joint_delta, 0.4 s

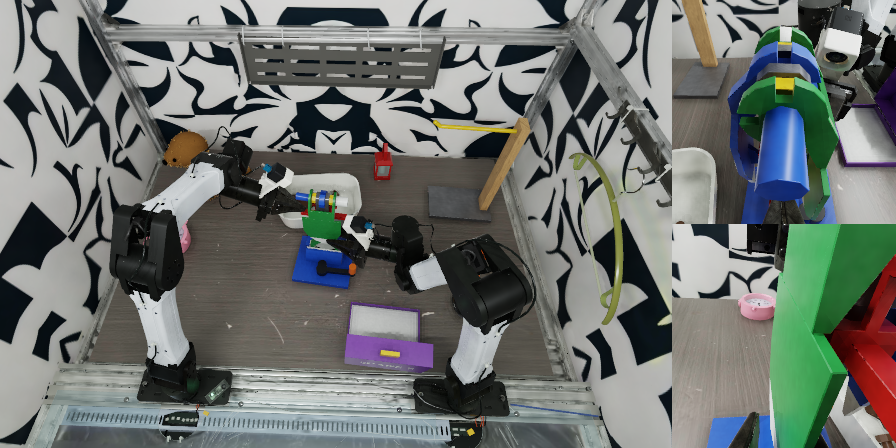R joints 25 104 36 59 -48 -14, 322 -13 153, 28 96 -11, 96 -26 14, 24. L joints -12 112 91 -55 71 75, 358 66 219, -11 -94 -32, -99 12 -1, 0. Camera -169 -36 925, 56 2 -82, 4 -100 0

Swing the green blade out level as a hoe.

R518471469521524663500 L500501498501500499500
